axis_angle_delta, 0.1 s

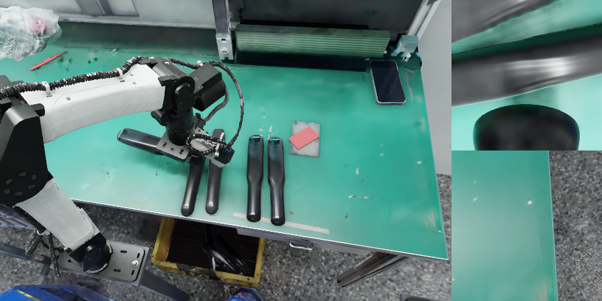R 235 -328 268, 51 1 -86, -4 -100 -3, 94. L 246 215 95, 3 13 -99, -98 22 0, 33. Camera -83 -2 717, 48 17 -86, 19 -98 -9

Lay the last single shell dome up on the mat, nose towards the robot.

right position: 0.1 -5.7 2.8; rotation: -0.81 -0.51 0.28 2.1; gripper: 9.4
left position: -2.0 -4.2 0.0; rotation: 0.03 -0.02 -1.00 25.6; gripper: 0.0
